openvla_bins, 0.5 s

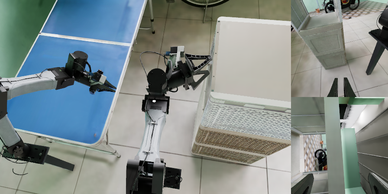R 200 -100 709, 93 -37 -5, -20 -37 -91, 92. L -138 -33 939, 92 38 10, -35 91 -24, 11. Camera 976, -9 -43 -90

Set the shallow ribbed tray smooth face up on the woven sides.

108 123 127 127 125 121 255 128 128 128 128 128 128 29
